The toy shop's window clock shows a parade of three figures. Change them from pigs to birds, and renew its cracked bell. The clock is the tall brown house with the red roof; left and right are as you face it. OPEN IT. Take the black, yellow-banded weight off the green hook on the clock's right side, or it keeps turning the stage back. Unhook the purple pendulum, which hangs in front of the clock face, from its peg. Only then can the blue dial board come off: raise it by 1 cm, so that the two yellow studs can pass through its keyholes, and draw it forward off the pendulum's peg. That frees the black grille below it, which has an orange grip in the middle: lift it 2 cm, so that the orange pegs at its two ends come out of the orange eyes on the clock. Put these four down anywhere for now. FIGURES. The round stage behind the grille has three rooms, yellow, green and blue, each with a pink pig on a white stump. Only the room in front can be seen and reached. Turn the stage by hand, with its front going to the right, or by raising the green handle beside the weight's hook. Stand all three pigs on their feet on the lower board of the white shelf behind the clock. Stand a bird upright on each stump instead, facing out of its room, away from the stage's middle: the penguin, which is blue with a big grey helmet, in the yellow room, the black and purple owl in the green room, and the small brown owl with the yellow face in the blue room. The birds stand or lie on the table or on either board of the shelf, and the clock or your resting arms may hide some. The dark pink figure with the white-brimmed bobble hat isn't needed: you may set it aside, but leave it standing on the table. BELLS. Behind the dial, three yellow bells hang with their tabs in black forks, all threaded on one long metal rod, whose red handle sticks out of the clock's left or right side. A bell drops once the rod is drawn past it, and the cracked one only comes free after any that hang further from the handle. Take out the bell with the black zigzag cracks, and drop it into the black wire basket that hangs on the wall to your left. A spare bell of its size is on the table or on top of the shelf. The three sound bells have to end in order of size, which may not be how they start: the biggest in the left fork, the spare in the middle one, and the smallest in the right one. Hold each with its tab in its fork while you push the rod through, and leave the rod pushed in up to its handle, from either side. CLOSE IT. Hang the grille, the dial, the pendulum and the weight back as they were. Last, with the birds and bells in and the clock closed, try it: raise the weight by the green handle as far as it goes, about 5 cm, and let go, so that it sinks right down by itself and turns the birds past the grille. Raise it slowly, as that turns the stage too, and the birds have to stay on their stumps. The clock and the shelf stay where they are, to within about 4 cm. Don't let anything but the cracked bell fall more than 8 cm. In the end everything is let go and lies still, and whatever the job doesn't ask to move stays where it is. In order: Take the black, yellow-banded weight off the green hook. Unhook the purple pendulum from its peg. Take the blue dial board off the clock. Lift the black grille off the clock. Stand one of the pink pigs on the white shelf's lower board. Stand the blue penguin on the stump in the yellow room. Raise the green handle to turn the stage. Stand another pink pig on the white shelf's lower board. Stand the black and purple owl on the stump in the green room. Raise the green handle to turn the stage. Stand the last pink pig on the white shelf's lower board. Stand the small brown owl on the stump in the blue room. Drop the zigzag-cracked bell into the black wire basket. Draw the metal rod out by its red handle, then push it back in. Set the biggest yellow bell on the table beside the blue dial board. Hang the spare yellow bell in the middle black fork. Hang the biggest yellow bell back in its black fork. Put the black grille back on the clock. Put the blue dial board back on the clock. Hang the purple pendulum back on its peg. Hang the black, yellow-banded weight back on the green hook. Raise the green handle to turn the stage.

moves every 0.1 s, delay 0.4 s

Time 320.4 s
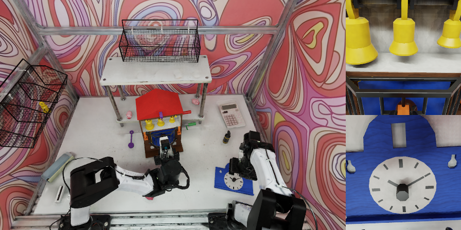C551 R574704325499600501596501474060 L490678357481501598598497519009

L501503499
L500500500
hold
R499510501500498500500 L500500500500499500523
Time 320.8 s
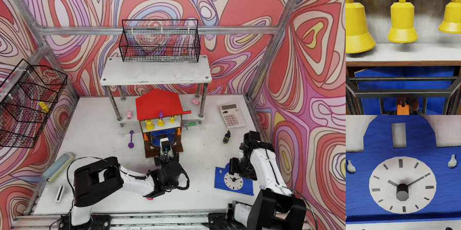C551 R574704325499600501596501474060 L490682357481502598598500519009

R498521501499496500500 L500500500500500500523
R497528501499495500500 L500499500500500500513
R497529502499495500500
R498525505501496500500 L502498487500501500500
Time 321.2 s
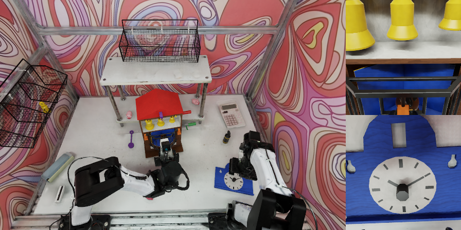C551 R574704325499600502596501474060 L490682357482502598598500518014

R499522506502497499500 L504498475500503500500
R500521506502497499500 L501497468500504499500
R500521505502497499500 L498492467499504497500
R500515505 L490484478499501493500
